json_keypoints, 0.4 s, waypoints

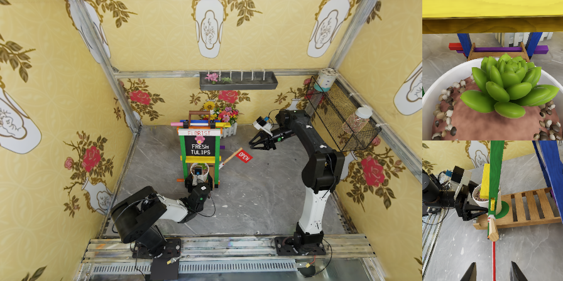R 365 -123 263, -11 90 -42, 96 -1 -27, 31. L 302 126 106, 96 -3 -29, -3 -100 -2, 81. Camera -140 64 889, 65 0 -76, -1 -100 -1
{"right": {"points": [378.4, -230.9, 313.7, 340.3, -122.8, 269.7, 389.8, -123.3, 255.8]}, "left": {"points": [187.2, 128.8, 141.3, 300.4, 75.1, 105.6, 303.7, 176.3, 107.3]}}

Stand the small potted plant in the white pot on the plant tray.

{"right": {"points": [378.2, -231.0, 313.9, 339.9, -123.0, 270.0, 389.8, -123.5, 255.8]}, "left": {"points": [200.5, 126.6, 138.0, 313.0, 72.7, 104.0, 317.8, 169.0, 104.0]}}
